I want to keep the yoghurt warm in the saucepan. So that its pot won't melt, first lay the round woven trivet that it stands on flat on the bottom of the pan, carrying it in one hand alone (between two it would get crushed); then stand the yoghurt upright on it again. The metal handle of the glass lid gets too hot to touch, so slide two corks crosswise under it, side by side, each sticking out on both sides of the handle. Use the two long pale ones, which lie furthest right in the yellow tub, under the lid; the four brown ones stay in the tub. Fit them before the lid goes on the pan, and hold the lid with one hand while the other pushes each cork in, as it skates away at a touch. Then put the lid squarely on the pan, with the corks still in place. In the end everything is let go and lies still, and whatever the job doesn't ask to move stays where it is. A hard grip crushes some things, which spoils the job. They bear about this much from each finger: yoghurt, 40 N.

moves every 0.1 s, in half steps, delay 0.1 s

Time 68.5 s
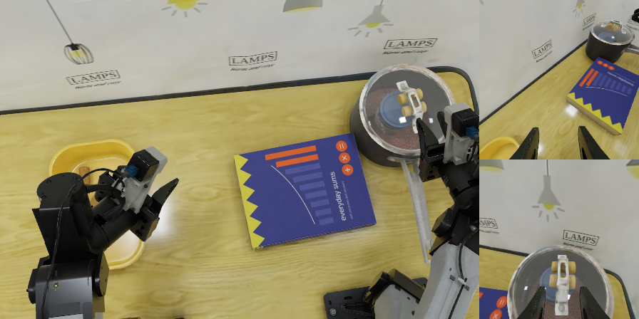C576 R576709322476532592596495527035 L468700296556551565577499436040

R505492480492500503500
R505494493
R504492499
R506494499
R506496501
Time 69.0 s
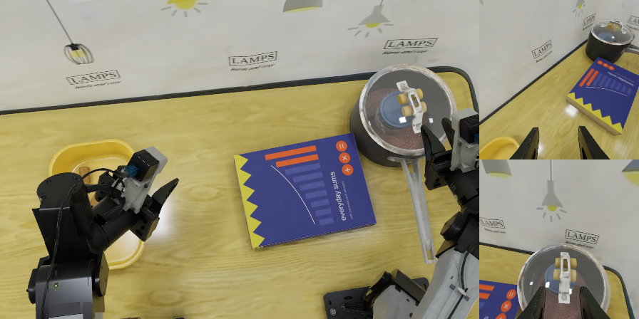C576 R576708319474533590596497529035 L468700296556551565577499436040

R508496501496504499500
R508498501
R508502501
R506506501
R506506501
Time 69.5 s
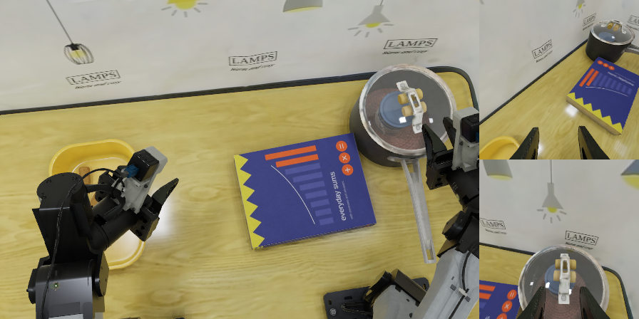C576 R576707319474534590596497529035 L468700296556551565577499436040

R504506501
R502504500
hold
hold
hold
